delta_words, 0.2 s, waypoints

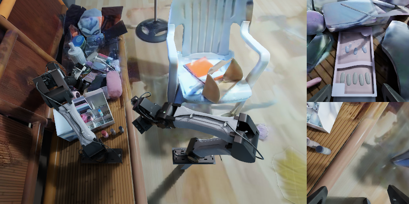R -47 715 321, -36 85 38, 71 -1 70, 91. L -440 834 637, 41 72 56, 81 -2 -58, 77. Camera 856, 0 87 50, 100 0 0

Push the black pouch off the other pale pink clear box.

R right 0 tipaway 0 open 1 L down 8 away 2 tipaway 1 cw 1 tipleft 1 open 1
